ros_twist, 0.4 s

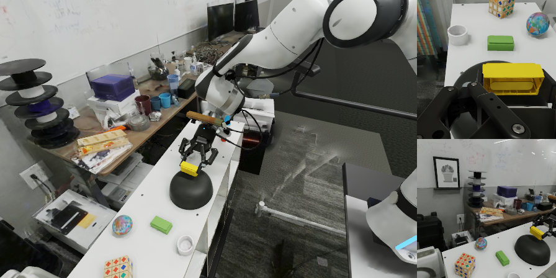R 619 75 110, 2 88 -47, 100 -1 2, 64. Camera 356 477 633, 33 -70 -63, -90 -43 0

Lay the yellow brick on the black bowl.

twist: {linear: {x: -0.003, y: 0.013, z: -0.009}, angular: {x: 0.16, y: 0.02, z: -0.01}}
gripper: {position: 0.048}
